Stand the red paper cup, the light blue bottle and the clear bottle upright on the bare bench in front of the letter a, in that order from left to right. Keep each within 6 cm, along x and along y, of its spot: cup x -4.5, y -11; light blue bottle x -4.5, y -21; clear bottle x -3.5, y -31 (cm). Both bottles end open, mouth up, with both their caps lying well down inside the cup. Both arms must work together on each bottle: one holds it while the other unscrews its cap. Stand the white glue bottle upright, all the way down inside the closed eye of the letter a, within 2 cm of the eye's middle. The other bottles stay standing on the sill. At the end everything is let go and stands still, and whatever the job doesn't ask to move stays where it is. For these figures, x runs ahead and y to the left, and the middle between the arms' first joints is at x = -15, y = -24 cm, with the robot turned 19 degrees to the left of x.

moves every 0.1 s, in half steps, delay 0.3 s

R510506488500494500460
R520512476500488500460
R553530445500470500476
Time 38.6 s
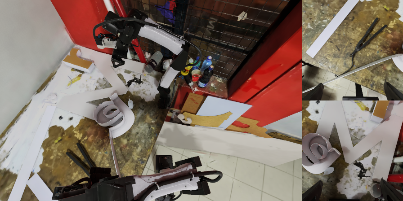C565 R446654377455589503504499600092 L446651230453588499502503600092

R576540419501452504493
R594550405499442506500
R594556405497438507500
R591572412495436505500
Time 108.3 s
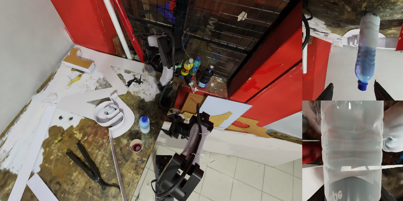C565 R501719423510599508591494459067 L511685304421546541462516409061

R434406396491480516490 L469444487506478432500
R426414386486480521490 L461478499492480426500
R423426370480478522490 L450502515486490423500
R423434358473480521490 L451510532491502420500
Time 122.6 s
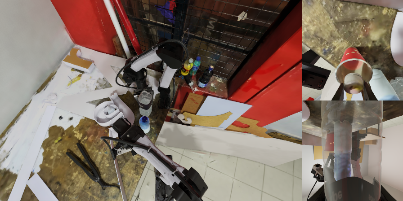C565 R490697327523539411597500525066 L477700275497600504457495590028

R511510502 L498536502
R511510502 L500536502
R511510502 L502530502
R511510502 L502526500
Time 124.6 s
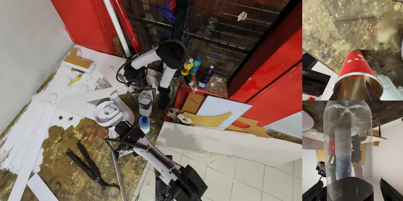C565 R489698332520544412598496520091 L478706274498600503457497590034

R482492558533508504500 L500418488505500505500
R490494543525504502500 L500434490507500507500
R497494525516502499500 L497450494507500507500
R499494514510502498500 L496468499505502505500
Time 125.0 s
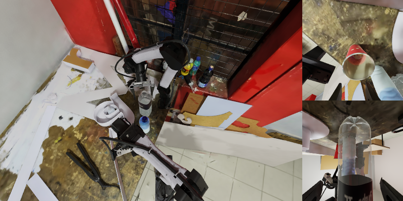C565 R486698341513556418599499515091 L479694272499600502457498590034

R498494511508502499500 L495478505
R496492509508502501500 L495482507
R495492507506502501500 L497484507
R495492507506502501500 L495484507
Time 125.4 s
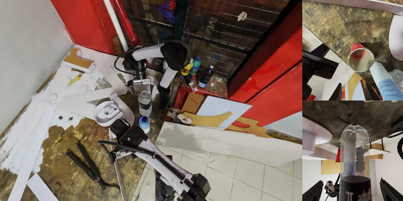C565 R485698344512561421599499515091 L479688270498600503457496590034

R495490507506502501500 L495484507
R495490507506502501500 L495484507
R495492507506502501500 L497484507
R495492507506502501500 L497484507
R495490507506502501500 L497488505
R495490507506502501500 L499488504
R495490507506502501500 L499488504
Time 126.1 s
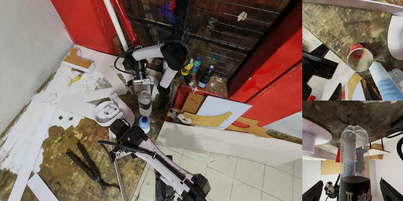C565 R485698345513561422599498515091 L479687270497600503457496590034

R495492507506502501500 L499490504
R495492507506502501500 L499490504
R497494505 L499490504
R497494505 L499490504
R497494505 L499490504
R497494505 L499490504
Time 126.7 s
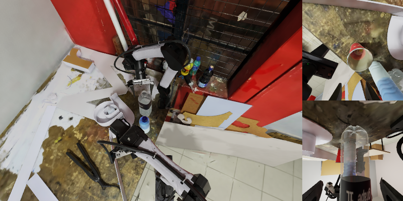C565 R485698345513562422599498515091 L479687270497600503457496590034

R497494505 L499492504
R497494505 L498494502
R499494504
R498496502
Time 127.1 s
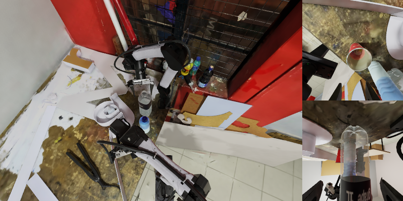C565 R485698345512562422599498514091 L479686271496600504457495590034

hold
hold
hold
hold
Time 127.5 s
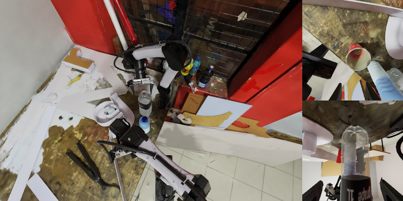C565 R485697345512563423599498514091 L479686271496600504457494590034

hold
hold
hold
hold
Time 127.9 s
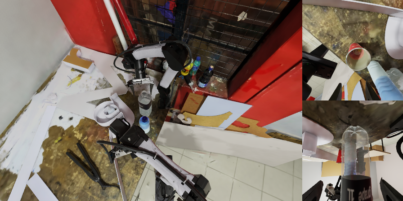C565 R485697346512563423599498514091 L479686271496600504458494590034

hold
hold
hold
hold
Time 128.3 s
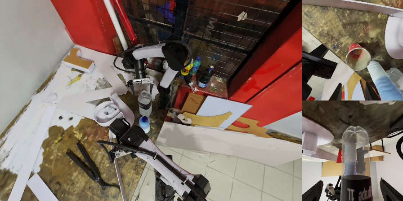C565 R485697346512563423599498514091 L479686271496600505458494590034

hold
hold
hold
hold
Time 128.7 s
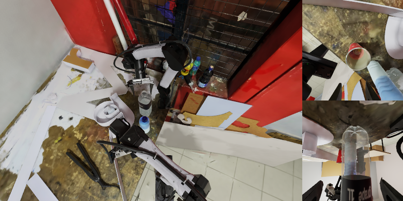C565 R485697346512563423599498514091 L479686271496600505457494590034

done
